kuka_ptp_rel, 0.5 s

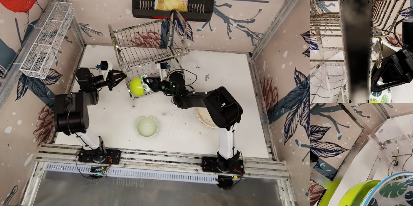R joints 40 118 62 48 -26 38, 382 106 153, 41 90 -12, 65 -38 -66, 16. L joints 12 93 36 60 77 -3, 358 215 215, 43 -90 0, -90 -43 1, 18. Camera -176 32 951, 47 2 -88, 7 -100 1

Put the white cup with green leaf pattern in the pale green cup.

R: PTP_REL {A1 -0.01, A2 -0.09, A3 -0.04, A4 -0.08, A5 0.05, A6 0.10}
R: GRIP(2.4)
L: GRIP(0.0)
